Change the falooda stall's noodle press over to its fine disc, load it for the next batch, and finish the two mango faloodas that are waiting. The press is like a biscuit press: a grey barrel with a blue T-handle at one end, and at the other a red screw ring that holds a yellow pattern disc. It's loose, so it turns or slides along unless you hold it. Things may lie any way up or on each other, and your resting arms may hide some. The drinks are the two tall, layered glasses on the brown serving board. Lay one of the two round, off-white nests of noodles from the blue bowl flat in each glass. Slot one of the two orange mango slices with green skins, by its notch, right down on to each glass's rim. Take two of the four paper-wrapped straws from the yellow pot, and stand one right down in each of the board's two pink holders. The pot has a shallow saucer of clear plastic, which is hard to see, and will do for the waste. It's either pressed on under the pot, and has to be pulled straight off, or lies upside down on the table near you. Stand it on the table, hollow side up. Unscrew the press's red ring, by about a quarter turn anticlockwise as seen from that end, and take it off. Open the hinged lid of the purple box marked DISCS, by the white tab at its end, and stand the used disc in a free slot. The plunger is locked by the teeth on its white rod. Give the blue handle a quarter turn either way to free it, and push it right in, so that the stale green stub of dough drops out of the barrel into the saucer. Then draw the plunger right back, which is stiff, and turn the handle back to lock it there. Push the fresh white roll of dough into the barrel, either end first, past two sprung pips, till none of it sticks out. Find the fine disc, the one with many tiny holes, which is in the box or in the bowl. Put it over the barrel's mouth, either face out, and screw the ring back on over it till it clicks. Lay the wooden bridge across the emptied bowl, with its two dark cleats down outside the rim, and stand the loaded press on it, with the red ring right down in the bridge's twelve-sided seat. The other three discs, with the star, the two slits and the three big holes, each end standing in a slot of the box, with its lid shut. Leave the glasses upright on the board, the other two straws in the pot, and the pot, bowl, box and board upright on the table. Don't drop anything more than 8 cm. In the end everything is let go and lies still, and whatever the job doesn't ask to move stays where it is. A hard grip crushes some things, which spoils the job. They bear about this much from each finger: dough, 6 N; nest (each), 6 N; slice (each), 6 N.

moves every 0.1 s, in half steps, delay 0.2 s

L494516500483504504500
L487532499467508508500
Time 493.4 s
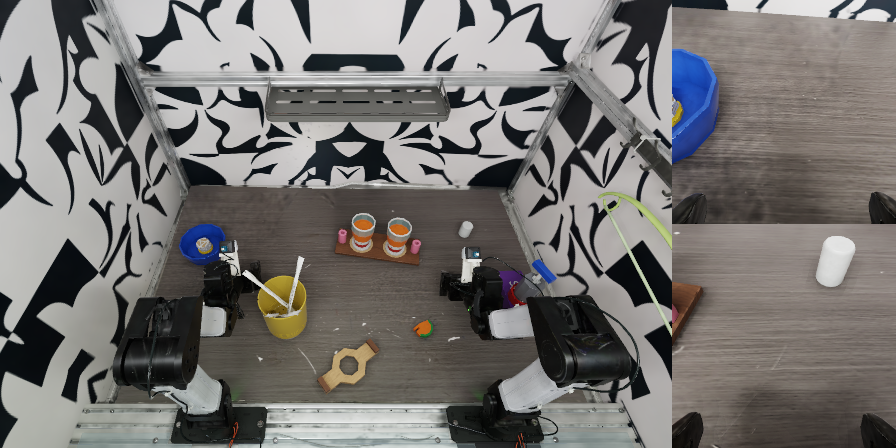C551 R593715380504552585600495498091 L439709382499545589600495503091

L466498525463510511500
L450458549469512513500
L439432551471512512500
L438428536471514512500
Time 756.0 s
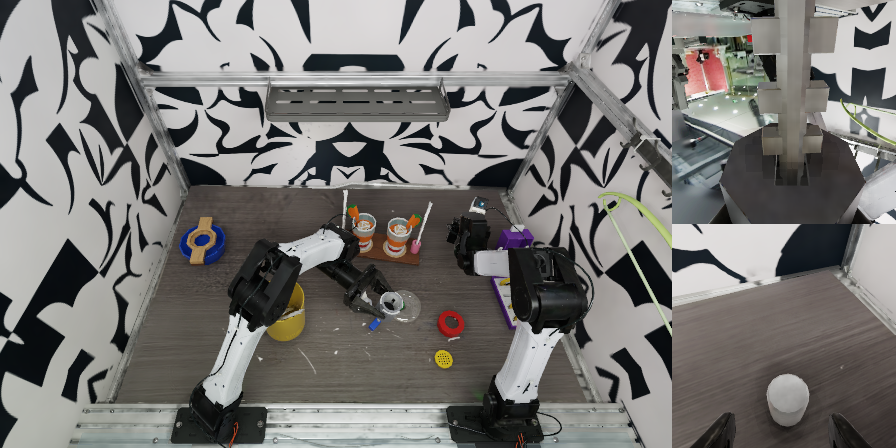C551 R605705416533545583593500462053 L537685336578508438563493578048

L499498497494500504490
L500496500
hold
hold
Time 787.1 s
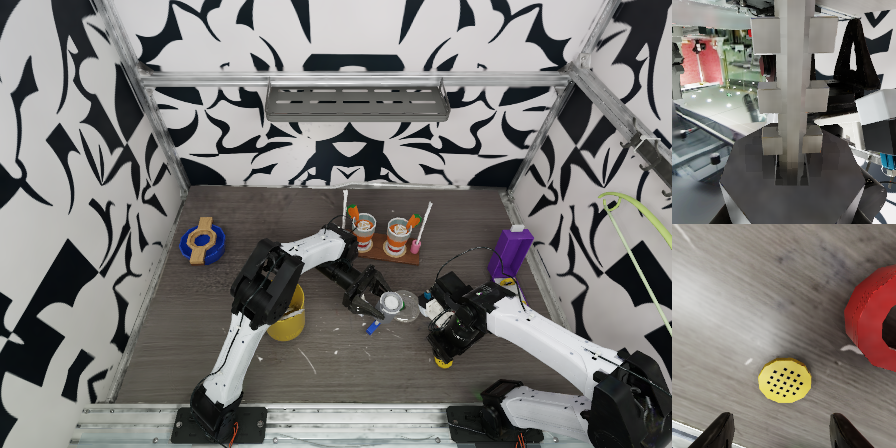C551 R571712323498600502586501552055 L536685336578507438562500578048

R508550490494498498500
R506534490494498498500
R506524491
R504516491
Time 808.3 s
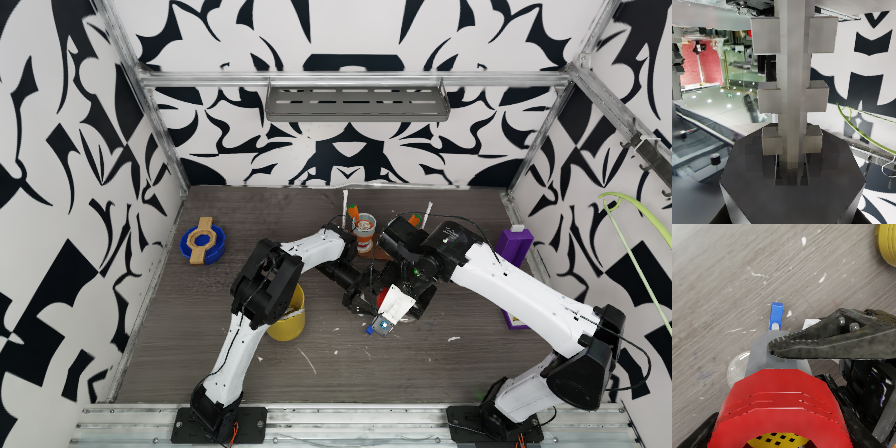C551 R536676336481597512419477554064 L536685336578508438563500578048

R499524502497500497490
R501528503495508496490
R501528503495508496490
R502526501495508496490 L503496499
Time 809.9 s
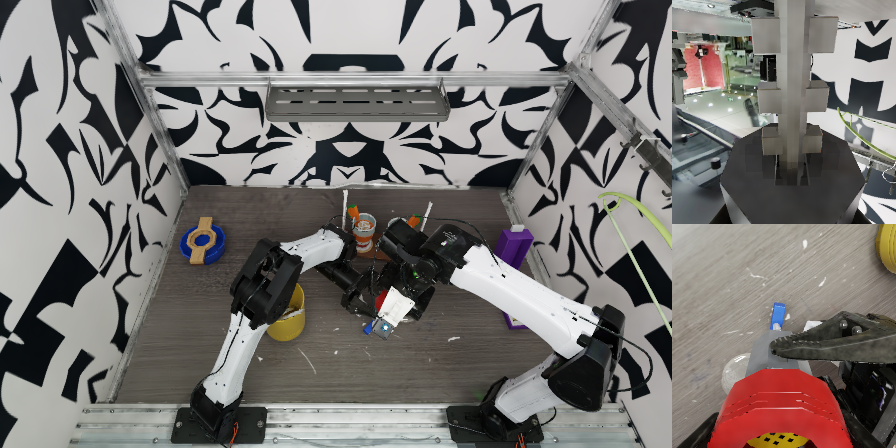C551 R535677336480597512418476552064 L535687336577510437563500578048

R506514502499500493490 L507484505496496494490
R506514502499500493490 L507484505497496492490
R504512501 L507484505497496492490
R503512503 L505484504497496492490
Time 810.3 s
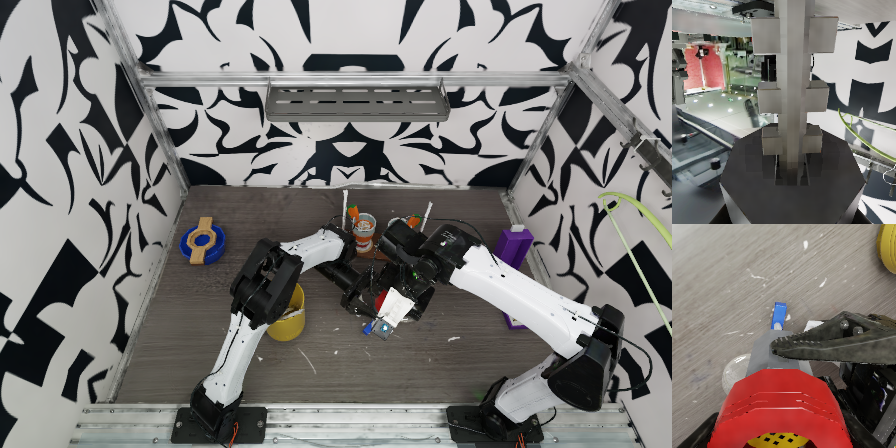C551 R535677336480597512418477552064 L535687336577511437563501578048

R503512503 L506484502497496492490
R504510501 L506484502497496492490
R502510501 L504482501497496492490
R502508501 L504480501495496491490
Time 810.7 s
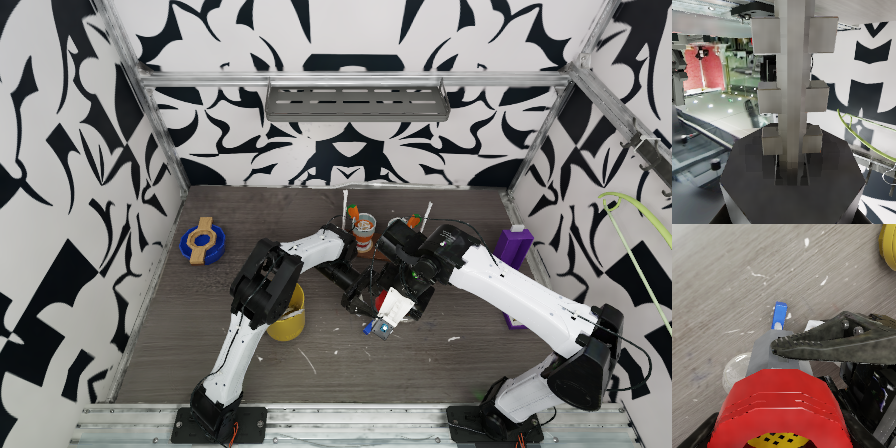C551 R536678336481597512417477552064 L536687336577511437563500578048

R502508501 L504480501495496491490
R501506503 L503480503495496491490
R502506501 L503480503495496491490
R509496499497508497490 L504480501495496491490
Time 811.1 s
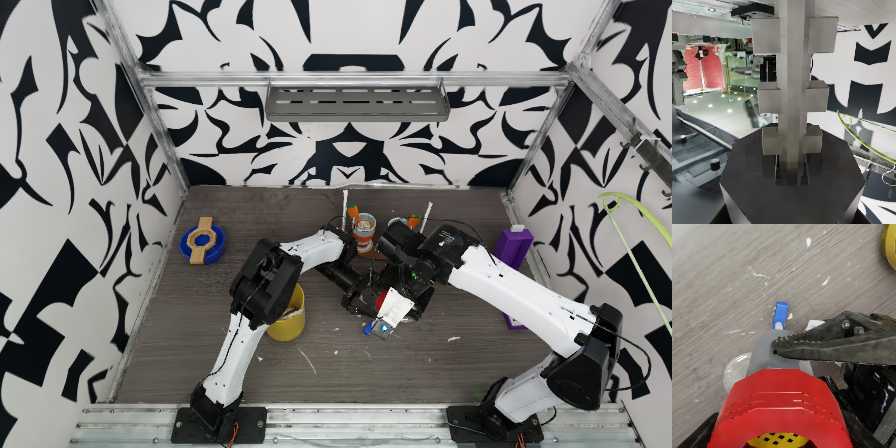C551 R536678336481597512417478552064 L536688336577511437563501578048

R517488496493514495490 L503480503495496491490
R516480498494516498490 L505480504495496491490
R515474500496516499490 L505482504495496491490
R513474501498512499490 L505490509494496493490
R514474503500508500490 L504504512490494498490
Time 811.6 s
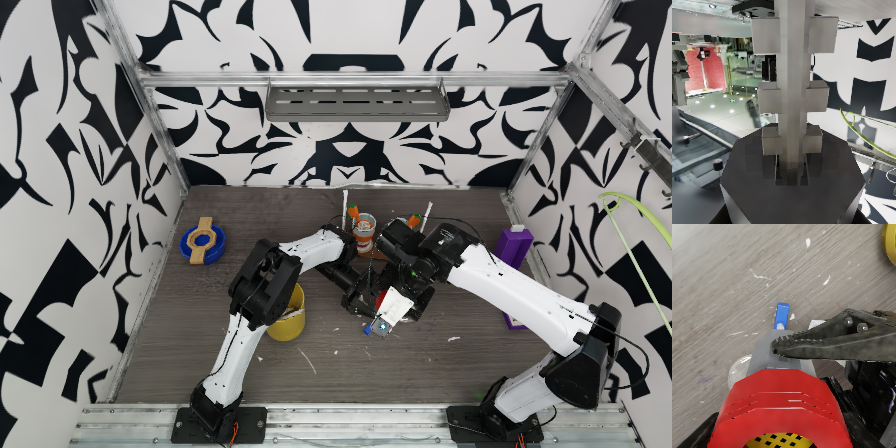C551 R536678336482598510419479555064 L536685335577510437564498577048

R514480503501506498490 L504508512492496499490
R514482503 L504510512492496499490
R514482503 L504510510492496499490
R514484503 L503510508492496499490
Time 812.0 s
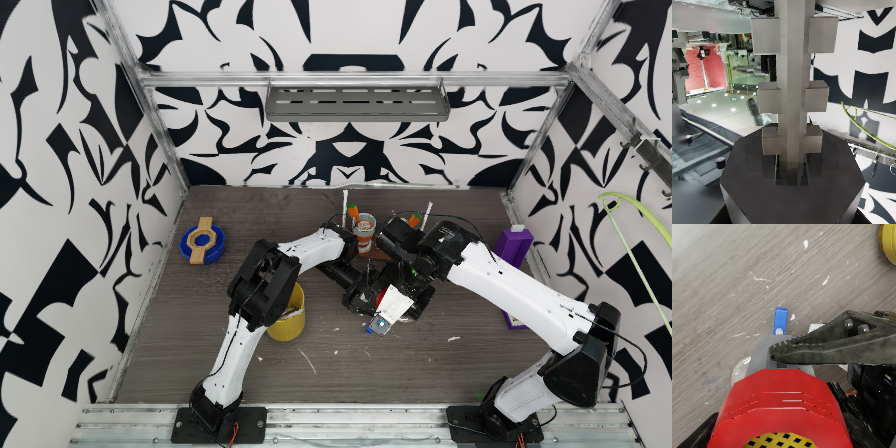C551 R536677336482598510421480558064 L536683335577509437564497577048

R513486501 L503512508492496499490
R511488500 L502514505493498501490
R507492499 L500514504
R505494498 L500510504
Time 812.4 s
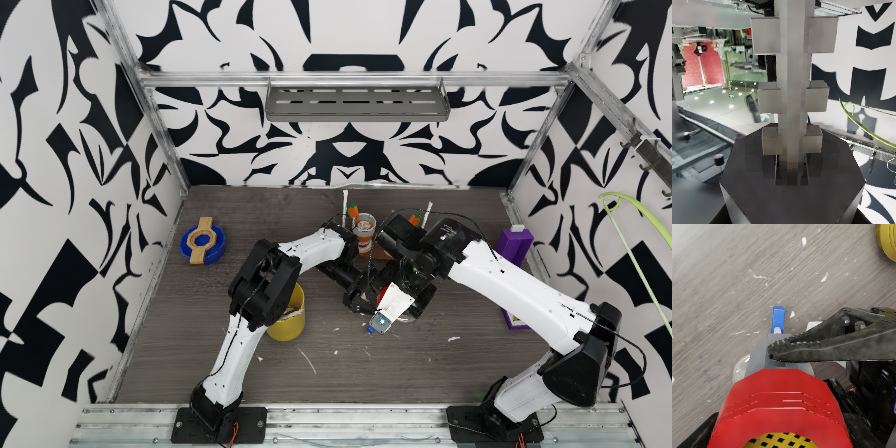C551 R536675336482598510422480559064 L536683335578507438563497578048

R500496500
R495494502 L499496502
R492494503504498506490 L499494502
R491494505504498506490 L500494500
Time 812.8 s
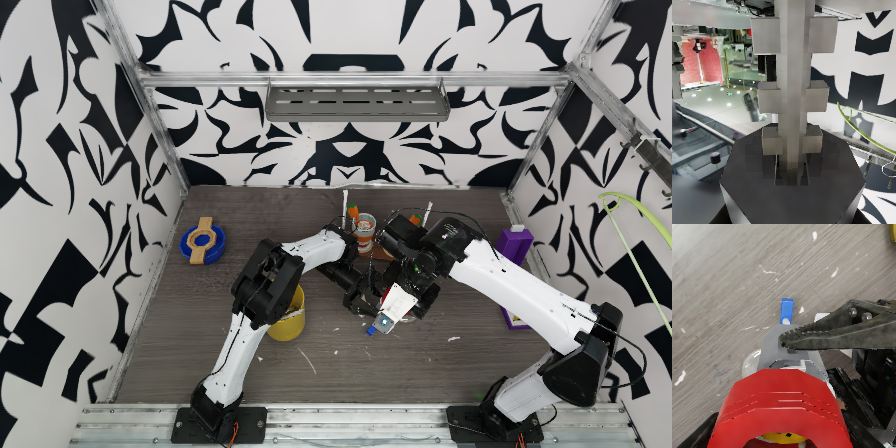C551 R539675335485598509422483560064 L537685336578507438563500578048

R491494505504498506490 L500494500
R492496503504498506490 L500496500
R493496501 L500496500
R496498500 L500496500
